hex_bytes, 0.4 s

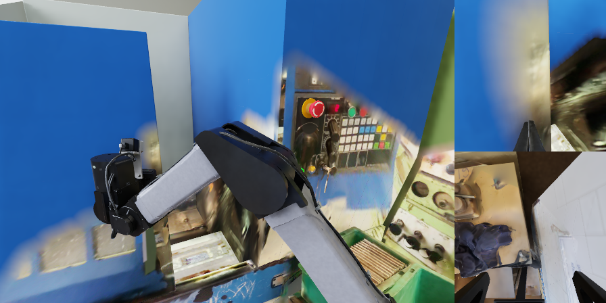R 646 123 -388, 47 88 10, 24 -2 -97, 92. L -213 227 557, 5 2 100, 100 -5 -5, 0. Camera 450, 0 28 96, 100 0 0

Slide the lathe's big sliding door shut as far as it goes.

8008008008008008000008B872369182485486FFFF
